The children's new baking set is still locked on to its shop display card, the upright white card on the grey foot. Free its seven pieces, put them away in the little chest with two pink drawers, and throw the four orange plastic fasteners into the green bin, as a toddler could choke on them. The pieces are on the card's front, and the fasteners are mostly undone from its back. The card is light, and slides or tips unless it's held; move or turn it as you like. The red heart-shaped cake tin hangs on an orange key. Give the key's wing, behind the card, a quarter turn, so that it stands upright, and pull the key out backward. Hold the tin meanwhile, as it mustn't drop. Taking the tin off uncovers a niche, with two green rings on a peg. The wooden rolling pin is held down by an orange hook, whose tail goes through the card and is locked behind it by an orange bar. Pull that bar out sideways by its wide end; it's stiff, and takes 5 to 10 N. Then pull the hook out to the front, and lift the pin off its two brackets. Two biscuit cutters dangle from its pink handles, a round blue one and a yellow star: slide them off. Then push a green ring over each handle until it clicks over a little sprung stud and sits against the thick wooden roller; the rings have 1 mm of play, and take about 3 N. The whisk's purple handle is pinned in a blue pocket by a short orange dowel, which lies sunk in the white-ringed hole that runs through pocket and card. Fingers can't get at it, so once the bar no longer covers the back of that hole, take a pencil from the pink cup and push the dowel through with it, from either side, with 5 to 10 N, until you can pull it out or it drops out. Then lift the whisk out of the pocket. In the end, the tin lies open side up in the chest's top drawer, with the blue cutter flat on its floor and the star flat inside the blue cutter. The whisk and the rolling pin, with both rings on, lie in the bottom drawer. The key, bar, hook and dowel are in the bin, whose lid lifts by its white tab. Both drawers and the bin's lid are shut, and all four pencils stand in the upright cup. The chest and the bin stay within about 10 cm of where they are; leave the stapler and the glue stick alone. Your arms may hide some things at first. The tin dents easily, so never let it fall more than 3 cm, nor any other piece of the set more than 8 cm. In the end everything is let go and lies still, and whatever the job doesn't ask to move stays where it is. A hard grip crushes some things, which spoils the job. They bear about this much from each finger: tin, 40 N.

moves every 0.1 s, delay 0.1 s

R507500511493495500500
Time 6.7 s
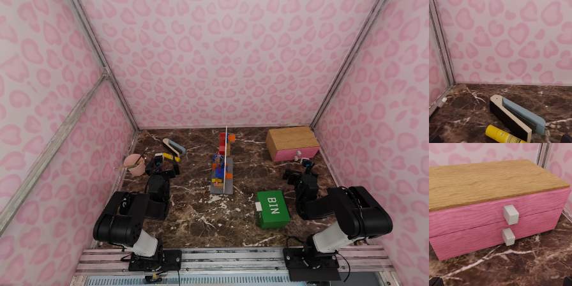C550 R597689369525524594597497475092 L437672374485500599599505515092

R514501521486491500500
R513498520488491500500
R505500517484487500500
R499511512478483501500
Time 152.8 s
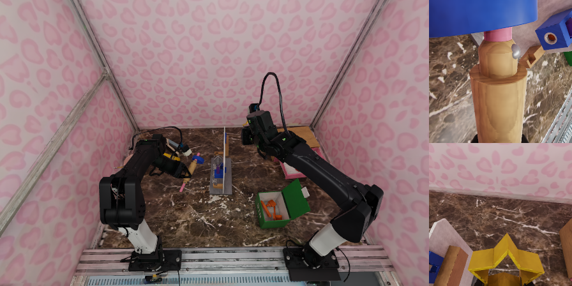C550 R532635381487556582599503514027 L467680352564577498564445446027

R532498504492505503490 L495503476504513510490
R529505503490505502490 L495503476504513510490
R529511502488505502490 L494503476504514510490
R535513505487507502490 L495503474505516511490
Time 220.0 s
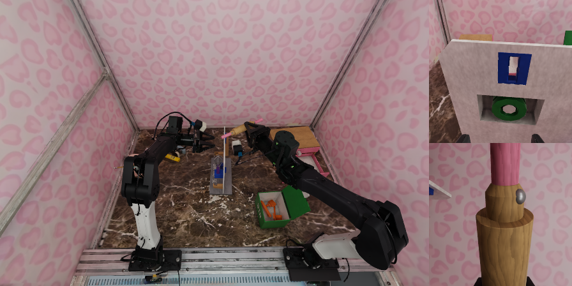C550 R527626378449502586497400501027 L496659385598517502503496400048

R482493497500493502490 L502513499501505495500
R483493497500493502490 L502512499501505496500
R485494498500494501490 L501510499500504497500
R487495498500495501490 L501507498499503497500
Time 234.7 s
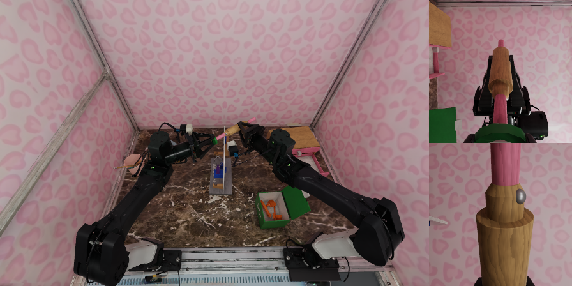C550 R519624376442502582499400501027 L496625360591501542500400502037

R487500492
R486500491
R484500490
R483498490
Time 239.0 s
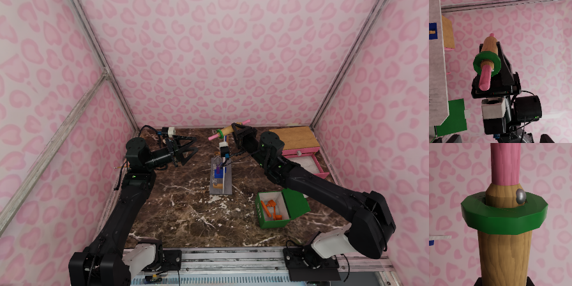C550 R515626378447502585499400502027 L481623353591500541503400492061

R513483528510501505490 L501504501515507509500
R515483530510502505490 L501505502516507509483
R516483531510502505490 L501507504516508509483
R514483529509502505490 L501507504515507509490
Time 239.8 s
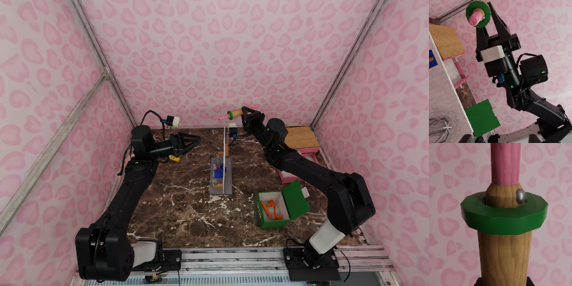C550 R527624401456489589504401490027 L483624359595504531517410461044

R502489505486491542490 L505516512520510509500
R498489498477487559490 L508521517522511509500
R497490497472485567490 L509525519523511509500
R498491498469485571490 L512529518524512509500
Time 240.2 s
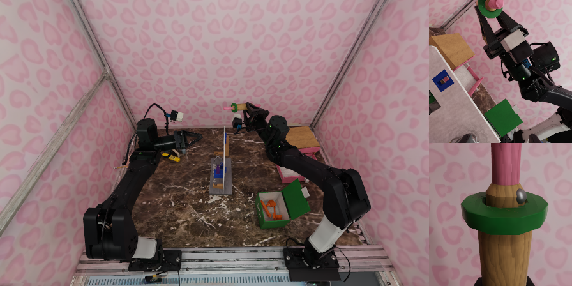C550 R530622404458486589538408503027 L484629367596507526521420443044

R498493498468484573490 L513531517525513509500
R498493498467484574490 L514533517526514508500
R498495498466484574490 L515536516526514507500
R498495498466484574490 L515539513525514506500
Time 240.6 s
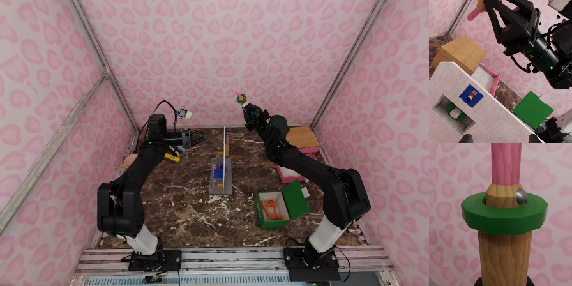C550 R530621404458484589584456532027 L489638376598511519521439424044

R498495498466484574490 L516539510525515505500
R498495498466484574490 L515536507525515504500
R498495498468485570490 L514532503524514502500
R498495498475488555490 L509524498518512501500
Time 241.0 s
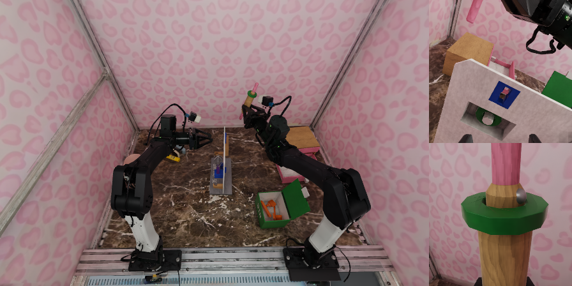C550 R530621404458484589584531545027 L494650383598514511516461409044

R498495498478489550490 L508520495516511500500
R498495498480490545490 L507516495514511499500
R498495498482491542490 L507516494512510498500
R498495498485492535490 L506516493509509498500
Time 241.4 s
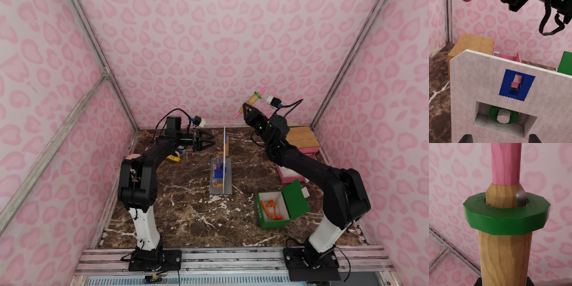C550 R530621404458484589554575538027 L496656385599515506509480402044

R498495498487493532490 L504515492507509498500
R498495498487493530490 L503512492507509498500
R498495498488493530490 L503510492507509497500
R498495498488493529490 L504511491506508497500
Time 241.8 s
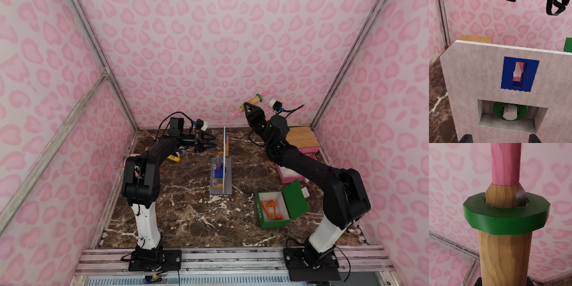C550 R530621404458484589526592528027 L498659385599515503504492400044

R498496498488493529490 L504512490505508497500
R498496498491494523490 L503510491502507497500
R498496498495496515490 L502507491500506497500
R498496498498497509490 L500504491497505497500
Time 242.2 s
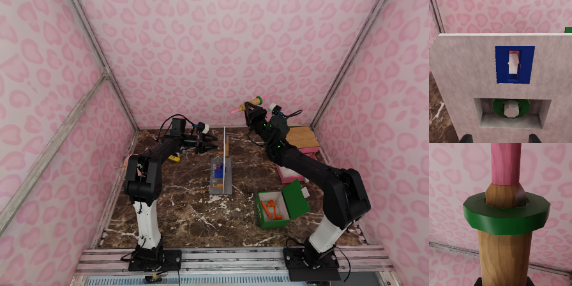C550 R530621404458484590502598518027 L499662386599515500500501400044

R498496498500498505490 L500503490496505497500
R498496498501499503490 L500503491495504497500
R498496498 L500504491494504497500
R498496498 L500504492495503498500
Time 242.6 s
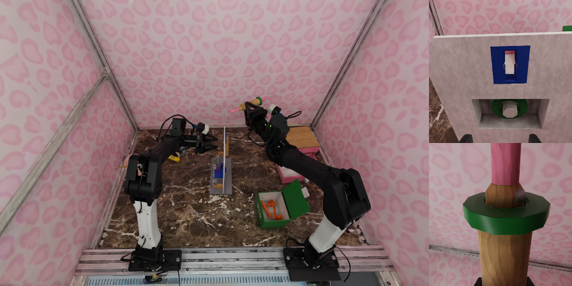C550 R530621404458484589496599516027 L499662385599514499499502400044

R498498498 L500505494495502499500
R498499499 L500504495497501499500
R498500499 L500503497
R498501499 L500503498
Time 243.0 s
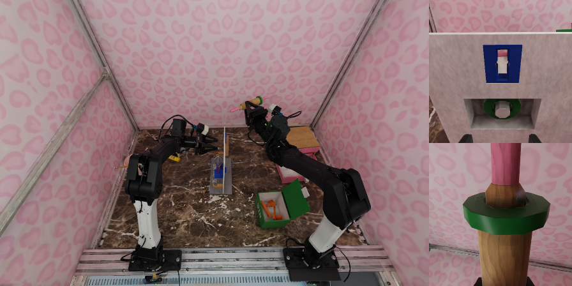C550 R530620404458482589495598517027 L499663383599513496496499400044

R498501499
R499501500
hold
hold
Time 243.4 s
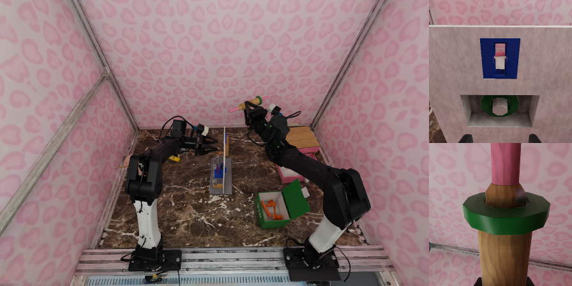C550 R530620404458482589495598517027 L499663383599512496496498400044

hold
hold
hold
hold
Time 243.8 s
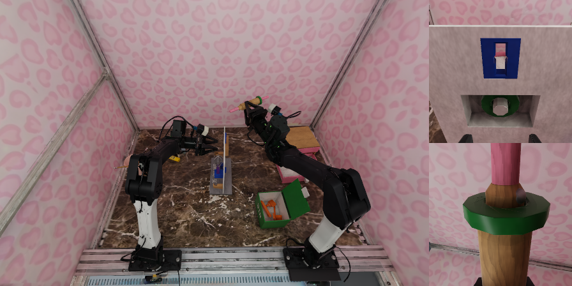C550 R530620404458482589495598517027 L499663383599512496496498400044

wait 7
L506499500
L512500500
L515500500
L514499502
L511498504
